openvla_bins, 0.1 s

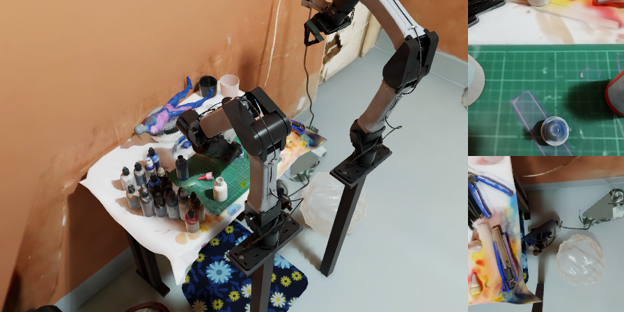R 249 -352 1292, -30 36 88, 74 -49 45, 92. L -1 -19 1326, 45 8 89, 74 51 -43, 39. Camera 1018, 0 -67 -74

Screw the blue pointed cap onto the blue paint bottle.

128 128 128 128 128 128 255 130 130 134 129 127 127 107
